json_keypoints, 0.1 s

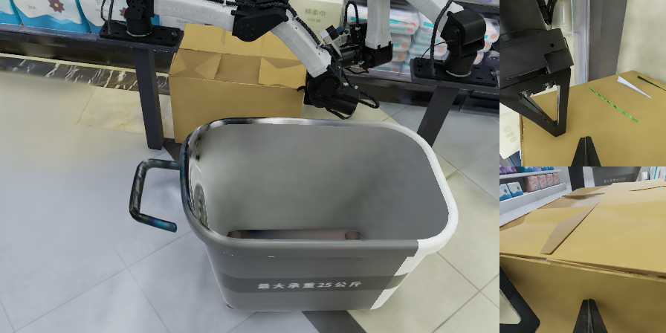R 195 -51 239, -37 92 -14, 93 35 -13, 0. L 140 -70 229, 89 8 -46, -46 0 -89, 0. Camera -1044 0 1203, 64 6 -76, 14 -99 4
{"right": {"points": [238.7, -161.5, 256.0, 185.3, -54.8, 240.0, 203.9, -47.7, 237.4]}, "left": {"points": [34.1, -79.6, 283.2, 135.9, -70.2, 219.7, 145.0, -70.1, 237.5]}}

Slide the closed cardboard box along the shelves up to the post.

{"right": {"points": [231.4, -138.5, 253.9, 176.5, -32.6, 237.4, 195.0, -25.2, 235.7]}, "left": {"points": [30.8, -46.4, 272.2, 133.3, -26.3, 212.3, 142.2, -28.7, 230.0]}}
